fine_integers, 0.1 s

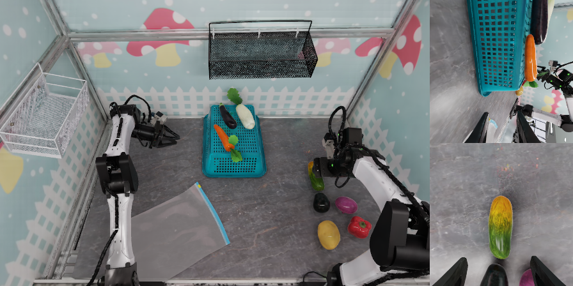R 374 -341 118, 45 0 -90, 3 -100 2, 71. L 507 206 126, 5 -90 -43, 0 -43 90, 31. Camera -121 48 887, 63 0 -78, 0 -100 0
37437,-34117,11773,30480,474,7159,7083,50665,20650,12561,20143,333,481,3112

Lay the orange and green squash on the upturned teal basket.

38572,-34137,10287,30473,176,7723,7212,50374,20574,12560,20132,453,284,3140
